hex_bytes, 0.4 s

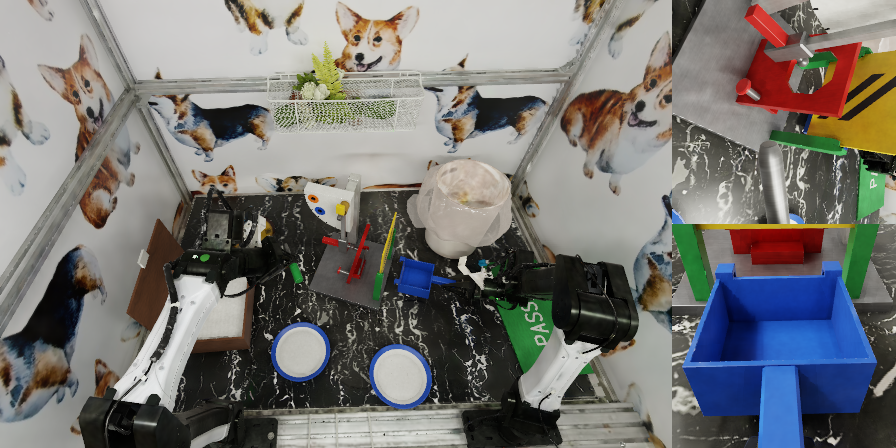R 290 832 472, -88 34 33, 34 -2 94, 17. L -112 645 428, 60 65 47, 69 -72 11, 9. Camera 894, -1 77 63, 100 1 0

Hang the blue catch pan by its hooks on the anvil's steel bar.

800800800800800800FFF7F98038007F97FB7FFFFF
